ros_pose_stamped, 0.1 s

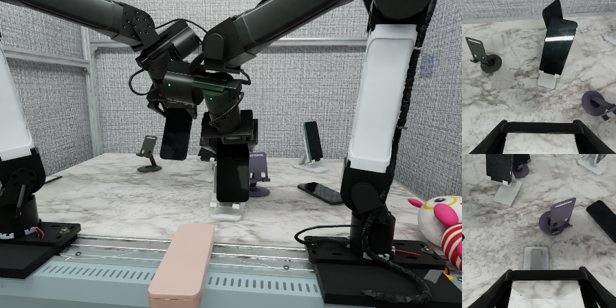R 185 -67 150, 70 -8 -71, -4 -100 7, 73. L 298 83 214, 70 -7 -72, -12 -99 -1, 73. Camera -438 -124 276, 97 10 -22, 10 -100 0
right_pose: {position: {x: 0.1851, y: -0.0669, z: 0.1500}, orientation: {x: 0.925, y: -0.007, z: 0.377, w: 0.038}}
right_gripper: {position: 0.0729}
left_pose: {position: {x: 0.2984, y: 0.0831, z: 0.2141}, orientation: {x: 0.924, y: -0.057, z: 0.377, w: 0.015}}
left_gripper: {position: 0.0731}

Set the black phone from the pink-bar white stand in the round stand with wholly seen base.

right_pose: {position: {x: 0.1904, y: -0.0634, z: 0.1678}, orientation: {x: 0.918, y: -0.011, z: 0.396, w: 0.032}}
right_gripper: {position: 0.0628}
left_pose: {position: {x: 0.2982, y: 0.0832, z: 0.2138}, orientation: {x: 0.924, y: -0.057, z: 0.377, w: 0.015}}
left_gripper: {position: 0.0622}
